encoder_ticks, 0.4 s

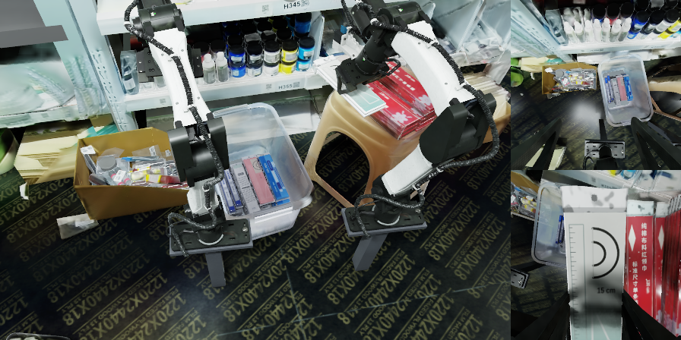R joints 15 74 87 -84 -3 -7, 240 -154 565, 30 14 -94, 40 -92 -1, 61. L joints 13 76 97 -83 5 11, 274 277 612, 48 2 -88, 2 -100 -1, 94. Camera -499 177 1250, 59 -7 -80, -12 -99 0
2224,2889,3043,1091,2015,1963,61,2200,2918,3157,1102,2109,2169,94

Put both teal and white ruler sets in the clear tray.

2014,2936,3074,1077,1940,1728,54,2200,2918,3157,1102,2109,2169,94
